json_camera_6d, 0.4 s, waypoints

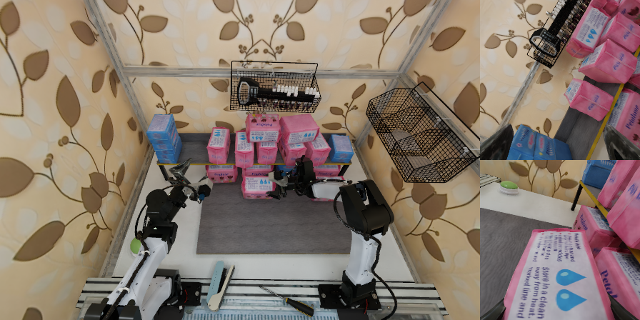R 104 109 922, -96 10 26, 2 -90 43, 70. L -148 35 743, 46 -74 50, 46 68 58, 92. Camera 882, 0 -64 -77
{"right": {"position": [0.104, 0.109, 0.922], "rotation": [-0.281, -0.418, -0.864, 0.021, -0.903, 0.429], "gripper": 0.070}, "left": {"position": [-0.148, 0.035, 0.743], "rotation": [0.762, 0.037, -0.646, 0.457, 0.676, 0.578], "gripper": 0.092}}

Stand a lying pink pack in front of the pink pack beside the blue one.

{"right": {"position": [0.104, 0.114, 0.921], "rotation": [-0.264, -0.465, -0.845, 0.010, -0.877, 0.480], "gripper": 0.029}, "left": {"position": [-0.150, 0.032, 0.743], "rotation": [0.762, 0.033, -0.646, 0.463, 0.669, 0.581], "gripper": 0.093}}
